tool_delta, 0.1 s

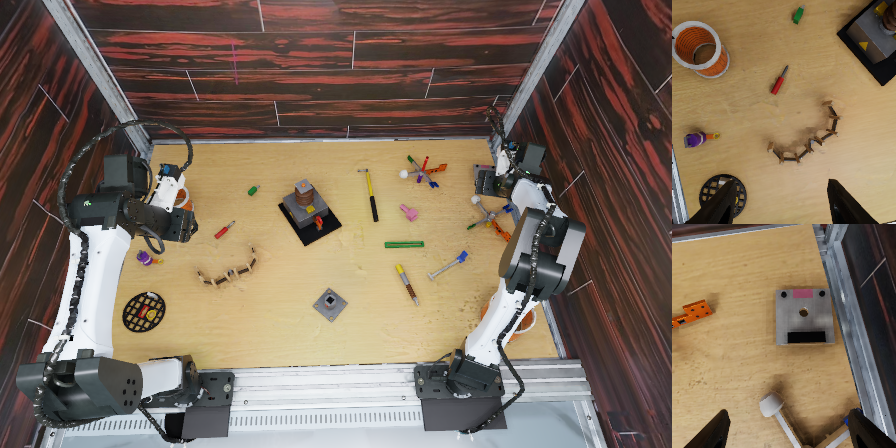R 449 841 622, 5 79 62, 99 2 -12, 77. L -323 694 396, 10 90 42, 98 -3 -17, 64. Camera 936, 1 86 50, 100 -1 0

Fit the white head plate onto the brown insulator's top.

R522515529500512497501 L463483497509493487501
